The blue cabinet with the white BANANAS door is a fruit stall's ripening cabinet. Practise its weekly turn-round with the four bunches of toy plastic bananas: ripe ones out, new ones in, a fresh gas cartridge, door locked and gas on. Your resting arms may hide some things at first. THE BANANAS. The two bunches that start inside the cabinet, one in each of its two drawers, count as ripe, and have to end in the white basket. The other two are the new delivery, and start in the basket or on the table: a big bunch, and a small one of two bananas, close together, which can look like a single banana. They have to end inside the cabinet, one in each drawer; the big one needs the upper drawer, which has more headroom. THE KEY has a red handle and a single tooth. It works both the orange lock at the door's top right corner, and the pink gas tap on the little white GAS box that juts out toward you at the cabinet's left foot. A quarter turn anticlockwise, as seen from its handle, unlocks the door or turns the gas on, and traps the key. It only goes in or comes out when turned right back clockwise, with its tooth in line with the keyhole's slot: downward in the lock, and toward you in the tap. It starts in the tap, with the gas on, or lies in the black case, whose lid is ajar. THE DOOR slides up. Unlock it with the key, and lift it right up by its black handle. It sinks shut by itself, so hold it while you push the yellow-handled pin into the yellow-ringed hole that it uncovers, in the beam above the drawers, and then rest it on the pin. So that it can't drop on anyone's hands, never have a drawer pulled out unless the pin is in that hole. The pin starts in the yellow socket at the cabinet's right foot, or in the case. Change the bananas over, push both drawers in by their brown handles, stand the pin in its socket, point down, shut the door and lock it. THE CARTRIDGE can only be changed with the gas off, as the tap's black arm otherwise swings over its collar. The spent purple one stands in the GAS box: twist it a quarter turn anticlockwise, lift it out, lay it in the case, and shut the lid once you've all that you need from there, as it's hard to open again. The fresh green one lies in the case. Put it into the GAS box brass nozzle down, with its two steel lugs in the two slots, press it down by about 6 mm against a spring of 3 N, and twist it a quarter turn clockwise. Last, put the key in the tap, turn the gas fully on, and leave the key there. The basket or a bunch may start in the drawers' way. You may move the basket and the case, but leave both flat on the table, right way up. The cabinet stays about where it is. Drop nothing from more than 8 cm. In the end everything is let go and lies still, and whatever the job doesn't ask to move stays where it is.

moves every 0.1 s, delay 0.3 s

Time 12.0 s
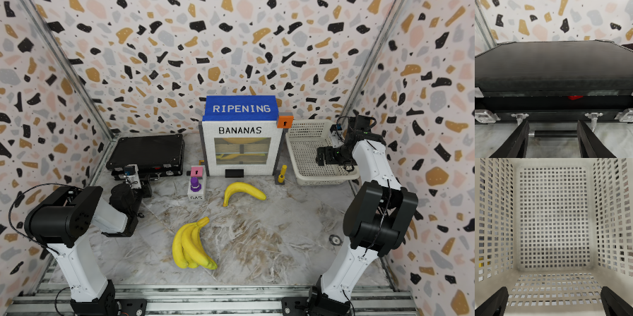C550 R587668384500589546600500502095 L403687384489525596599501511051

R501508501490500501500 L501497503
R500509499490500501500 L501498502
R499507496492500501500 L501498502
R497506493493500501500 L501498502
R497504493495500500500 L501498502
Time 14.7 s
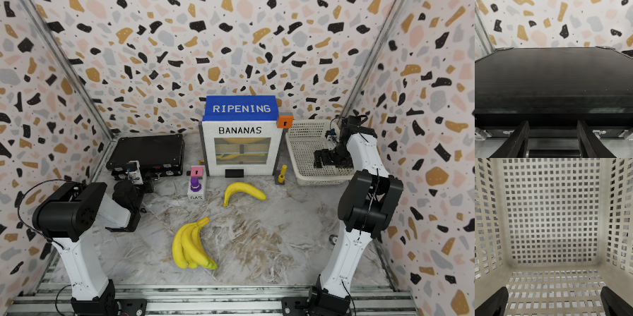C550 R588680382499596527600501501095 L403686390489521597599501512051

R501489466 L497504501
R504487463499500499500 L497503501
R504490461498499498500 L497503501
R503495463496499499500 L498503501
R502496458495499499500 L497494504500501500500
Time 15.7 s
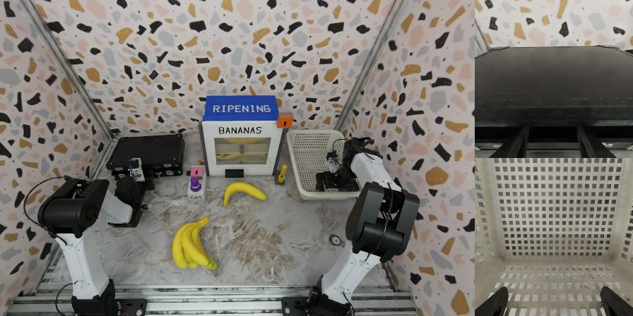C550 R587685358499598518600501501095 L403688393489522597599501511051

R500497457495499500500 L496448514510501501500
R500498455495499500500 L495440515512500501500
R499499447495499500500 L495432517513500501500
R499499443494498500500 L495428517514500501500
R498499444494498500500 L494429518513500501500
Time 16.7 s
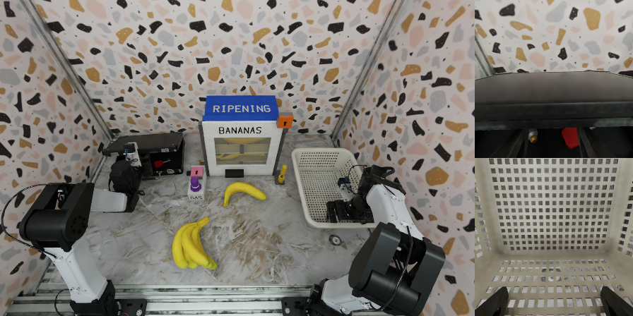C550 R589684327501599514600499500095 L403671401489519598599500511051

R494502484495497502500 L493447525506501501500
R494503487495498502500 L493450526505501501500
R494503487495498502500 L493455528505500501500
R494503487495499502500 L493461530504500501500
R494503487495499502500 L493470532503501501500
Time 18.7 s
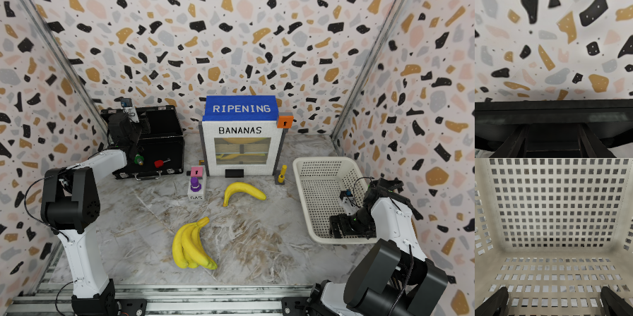C550 R587684315499600507600501502095 L400646434489513599599499511051

L495493501
L495493501
L495493501
L495493501
L495493501
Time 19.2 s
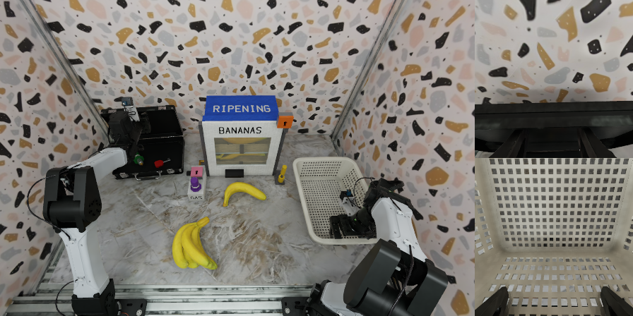C550 R588684315499600507600501502095 L400646435489514598599500511051

L496493501
L496493501
L497493501
L498493501
L498493501
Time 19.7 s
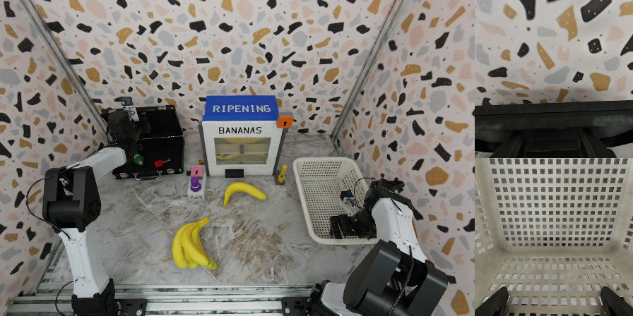C550 R588684315499600507600501502095 L400646435490515598600500510051

L498493501
L498493501
L498494500
L498494500
L498494500
L498493500
L498494500
R500488510 L499496486
R500476520 L501499471
R500477520 L501500470
R495475515499498500483 L504497471496501501506
R488474504497496501483 L506493475494503502506
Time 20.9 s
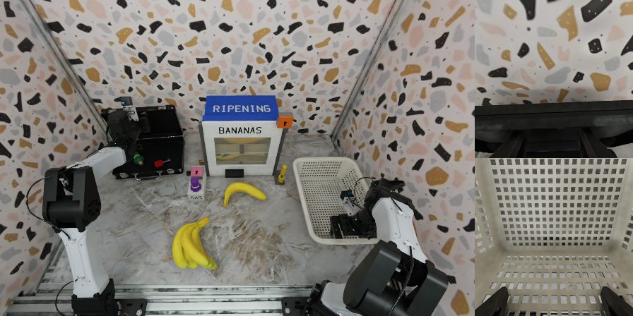C550 R588682316499600508600501502095 L400647434490516598600500510051

R486469503497495501491 L507500473490504502500
R477477508498490500500 L508514473483506502500
R466488510497485499500 L509525475478507502500
R469498508497486499500 L508528479479506501500
R469498510498485498500 L509528478478507501500
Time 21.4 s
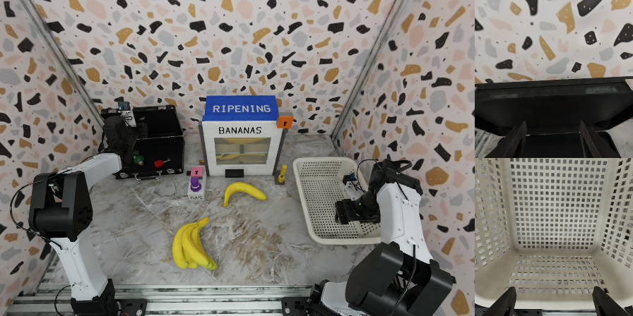C550 R587669322501599511600499506078 L400647426491519598600502508056

R469497514500485497500 L510522478478507501500
R474497514501487497500 L509512480482506501500
R471497516502485496500 L510512478481507502500
R470498518502484496500 L510515476479508502500
R475498517502487496500 L509513477482507501500
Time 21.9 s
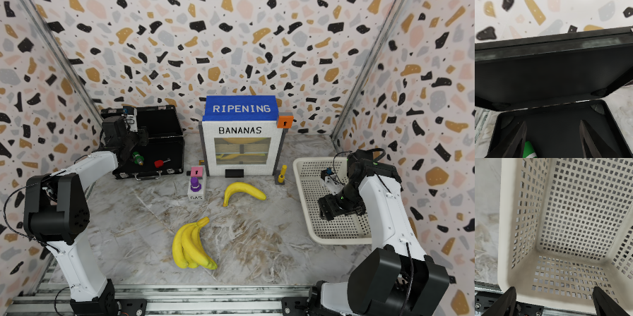C550 R573667325499600509596498528078 L402657421497541591600505501056

R472499520502485497500 L509517476481507501500
R469500521501484496500 L509523473478507501500
R474501519501486497500 L509521476480506501500
R470500520502485497500 L509524476478506501500
R469500521502483497500 L510534474475507501500
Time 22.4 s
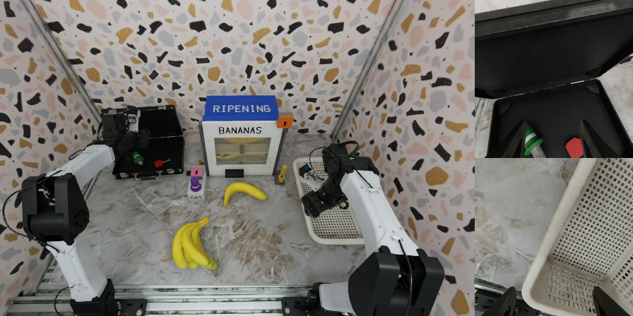C550 R562666329500599510588495546078 L403660417501556583600507493056

R473500520502485497500 L510536475477506501500
R468501521502483497500 L511542472474507501500
R467501521502482496500 L511543470472507501500
R472501519502484496500 L510536474476507500500
R468501520502482496500 L510536471475507500500
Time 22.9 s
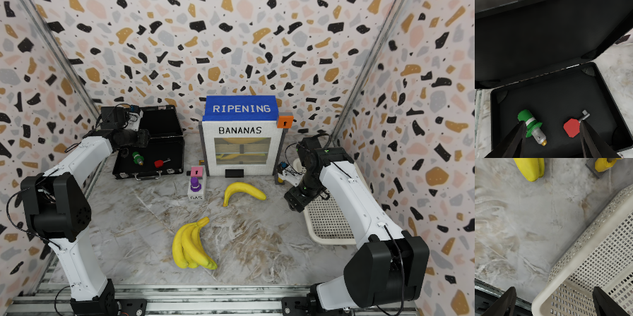C550 R551666334500599511577493563078 L404662413504569572599509487056

R467501521502481496500 L511538467473507501500
R472502519502484497500 L510533471476506500500
R468503518501482496500 L511538469474507501500
R466503518501481496500 L513541467472508501500
R470502518502483497500 L513537470475507500500
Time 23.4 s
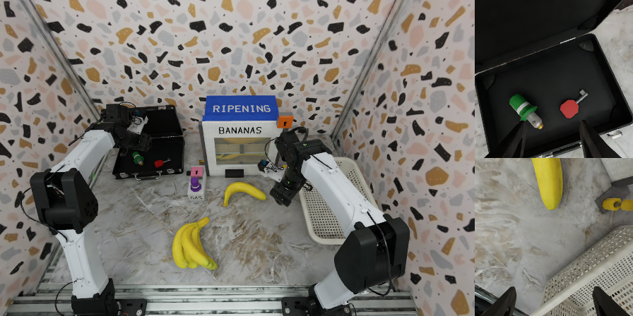C550 R539665340501599514562489578078 L405669409506582557598508479056

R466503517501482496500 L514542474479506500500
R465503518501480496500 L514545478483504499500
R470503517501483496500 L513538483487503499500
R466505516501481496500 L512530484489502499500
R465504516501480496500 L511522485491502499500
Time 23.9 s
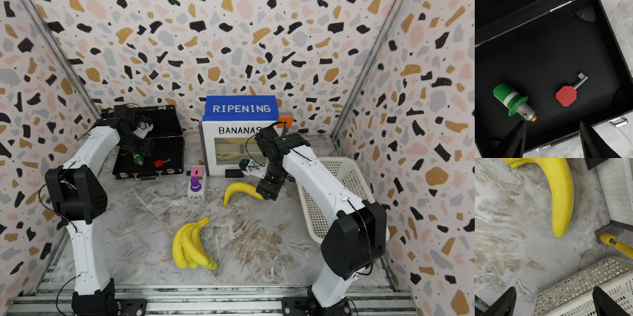C550 R529664346501599515544486589078 L406678405507591541596505473056

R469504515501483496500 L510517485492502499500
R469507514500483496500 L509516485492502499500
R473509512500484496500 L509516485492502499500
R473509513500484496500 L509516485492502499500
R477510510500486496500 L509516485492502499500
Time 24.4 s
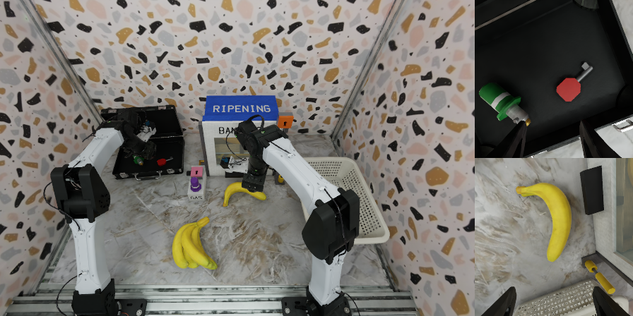C550 R516663353499598518523482596078 L407682404507592538596504472056

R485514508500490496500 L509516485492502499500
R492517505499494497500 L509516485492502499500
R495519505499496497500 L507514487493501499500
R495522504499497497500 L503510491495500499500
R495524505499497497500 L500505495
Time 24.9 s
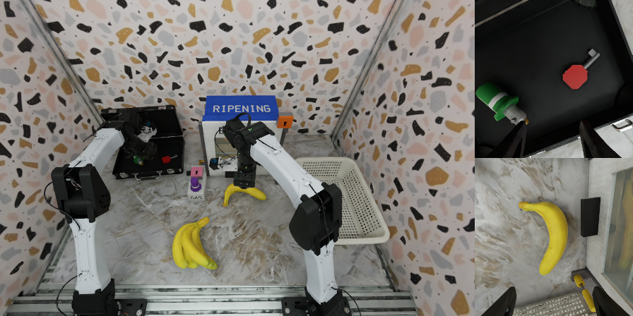C550 R510664356498598519509481598078 L408683403507593536596504471056

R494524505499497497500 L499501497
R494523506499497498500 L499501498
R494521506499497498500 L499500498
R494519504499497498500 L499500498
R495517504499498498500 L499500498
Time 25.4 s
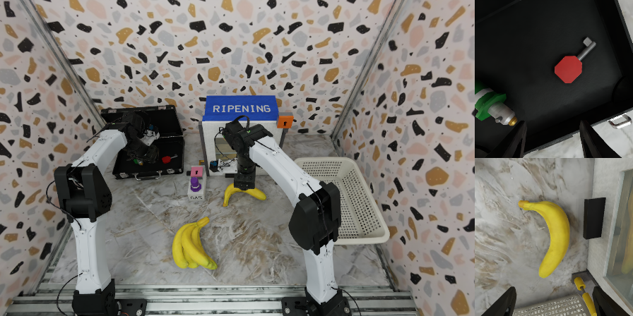C550 R510667357499598518507482598078 L409686401508595532595502470056

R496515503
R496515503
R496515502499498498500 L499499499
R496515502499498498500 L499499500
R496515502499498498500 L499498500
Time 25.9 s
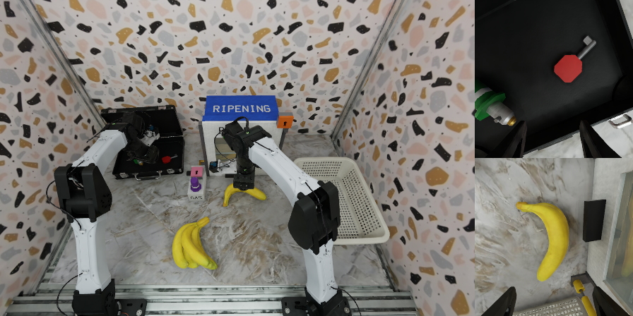C550 R509668358499598519507481598078 L409686401508595531595502470056

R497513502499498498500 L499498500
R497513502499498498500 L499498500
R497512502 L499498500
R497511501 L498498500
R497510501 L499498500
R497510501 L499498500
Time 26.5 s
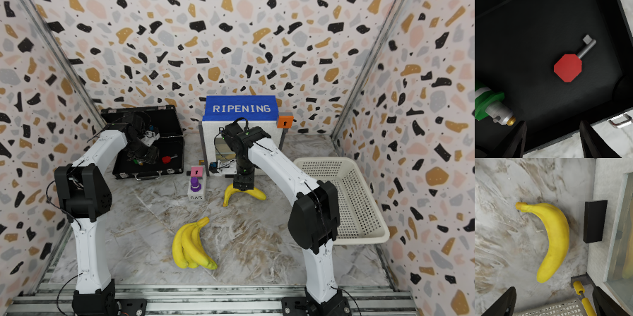C550 R509669358499598519506482598078 L409686400508595531595501470056

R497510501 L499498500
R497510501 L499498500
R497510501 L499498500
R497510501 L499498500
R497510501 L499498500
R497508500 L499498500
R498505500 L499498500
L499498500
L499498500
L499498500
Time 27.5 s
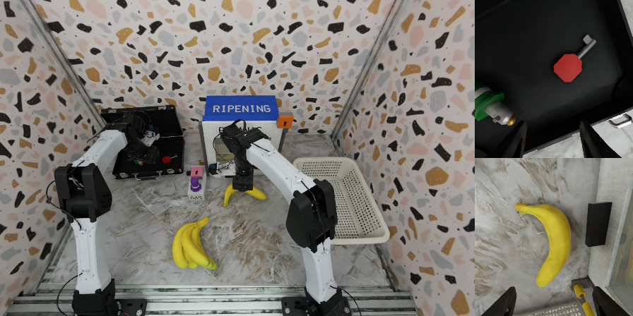C550 R509672358500598517505483598078 L409686400508595531595501470056

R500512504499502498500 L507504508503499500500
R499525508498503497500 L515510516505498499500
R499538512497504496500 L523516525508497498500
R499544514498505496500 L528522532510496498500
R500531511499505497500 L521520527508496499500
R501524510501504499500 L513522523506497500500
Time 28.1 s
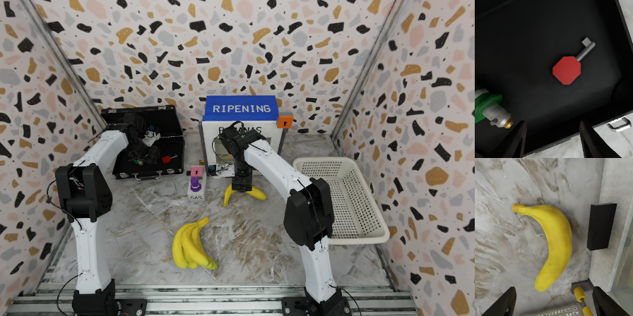C550 R508676359502599516505484599078 L411687402509594532596501471056

R500520510502504500500 L505520521505497500500
R501523509502503501500 L501522521505497501500
R502527508 L501524520504498501500
R502520506 L501515518505499502500
R501509506 L501504516505499502500
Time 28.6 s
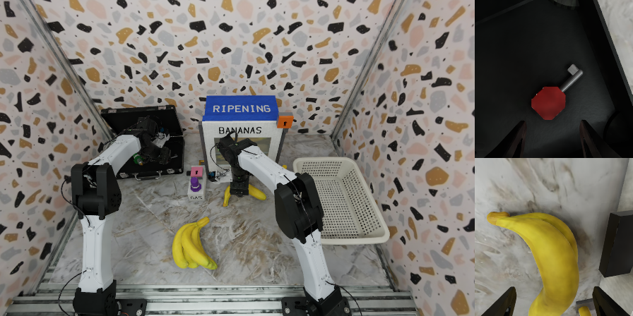C550 R508689362506599514506486599078 L419696408511592537596500473056

R501501506502502501460 L500502512504499502500
R502498505501502501460 L500502510503499502500
R503498503501502500460 L500502509503500502500
R503499502500502500461 L500502509503500502500
R503499502500502500467 L500501509503500502500
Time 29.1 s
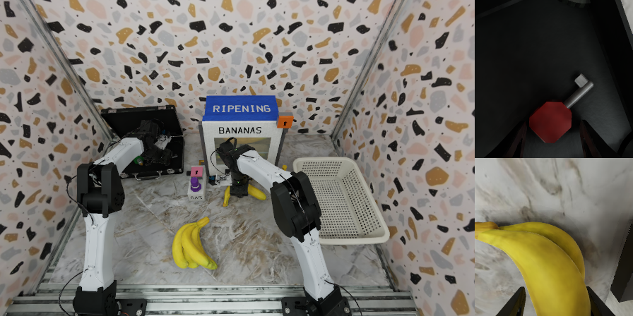C550 R507695363506599514506485599049 L419700410510592538597500474056

R503499502500502500469 L500502509503500502500
R503499502500502500469 L500502509503500502500
R503499502500502500469 L500502509503500502500
R503499502 L500501509503500502500
R503499502 L500502508503500502500
R502499502 L500502507
L501501506
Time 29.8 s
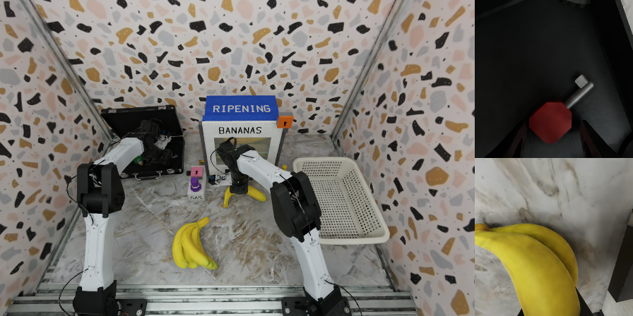C550 R507695363506599515506485599032 L419700411510592539597500475056

L501502505
L501501505
L501501505
L501502505
R499484499 L501501505
R499469500 L501501505
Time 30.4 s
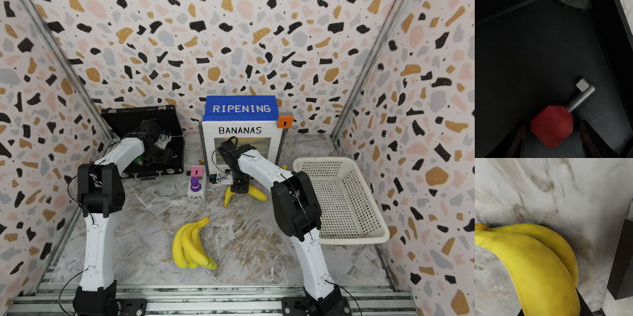C550 R508695364506599515508485599032 L419700412510591539597501475056

R499467500 L501502505
R501463494500501500490 L501502505
R504463484498503499490 L501501505
R505461481498504499490 L501501505
R506467471500507500490 L501501505
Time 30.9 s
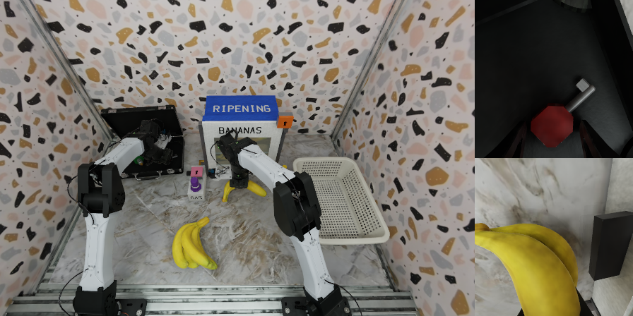C550 R507688366505599516509483598032 L419700412510591540597501475056

R508475460501511501490 L501501505
R508481450502513502490 L501502505
R503483464504510503490 L500501504
R500486469506511504490 L500501502
R501489469506513504490 L499501501
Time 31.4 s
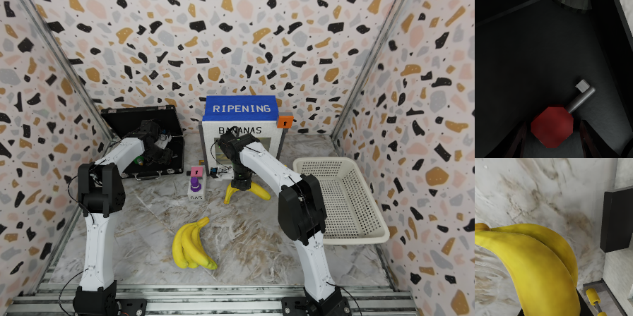C550 R510681356509599511517488598032 L419700412509591540597501475056

R504491460505515503490
R501489470505512503490
R501488470506513504490
R503490467506514504490
R506493457504515503490
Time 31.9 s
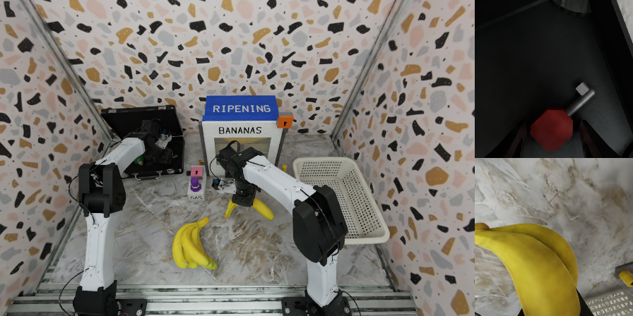C550 R512680340511599509531488594032 L419700412509591540597501475056

R503491468505512503490
R503491470505513504490
R505494470504513503490
R506495466504513502490
R505494469504511503490
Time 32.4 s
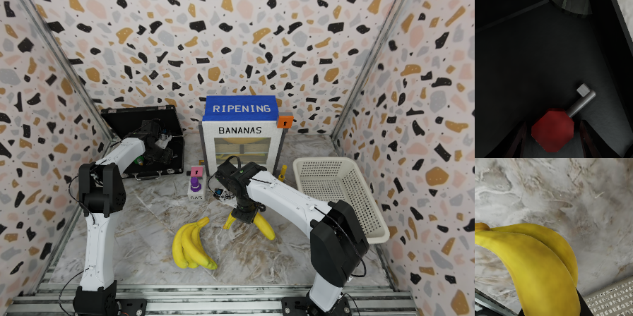C550 R512679327511599510545486588032 L419700413509591541597502475056

R504494478503509502490
R506495482503508502490
R505496483503507502490
R505496482502506501490
R504495485503505502490
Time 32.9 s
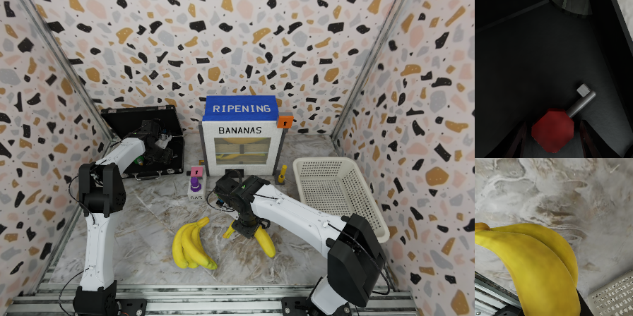C550 R513679316511599511556485581032 L419700413509591541597502475056

R504495487502504502490
R505496487502503501490
R505496487502503501490
R505496487502503501490
R505496489
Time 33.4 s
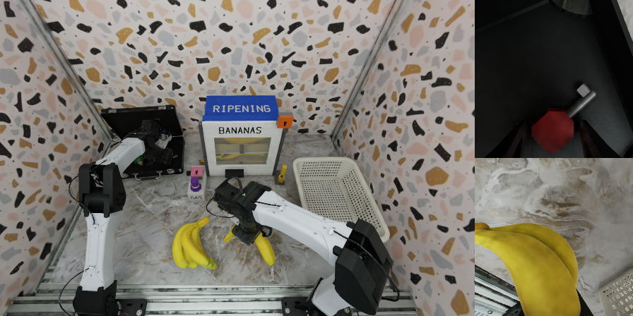C550 R513679312512599511562484577032 L419700413509591541597502475056

R504496492
R504496495
R504497495
R504497495
R504497495
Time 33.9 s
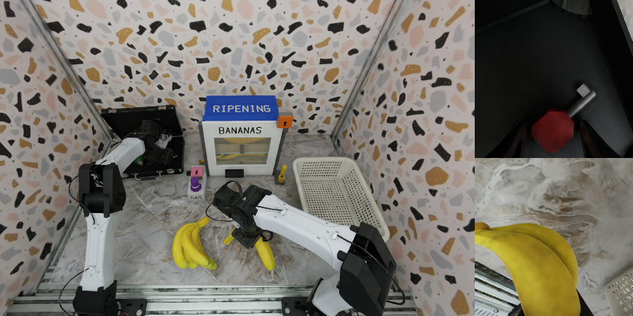C550 R513678309512599511564484575032 L419700413509591541597502475056

R504497496
R504496496
R503496497
R503497497
R503498498
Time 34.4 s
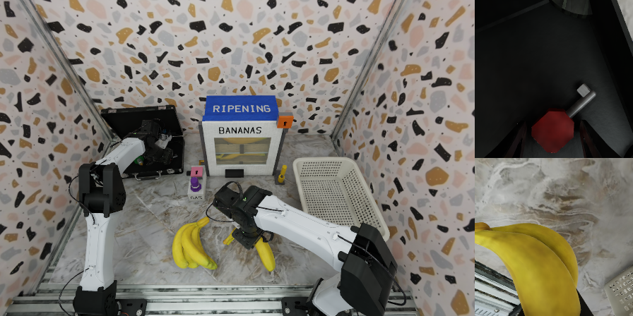C550 R513678309512599511565484575032 L419700413509591541597502475056

R503498498
R503498498
R502498498
R502498498
R502498498
R501498498
R501498499
R501498499
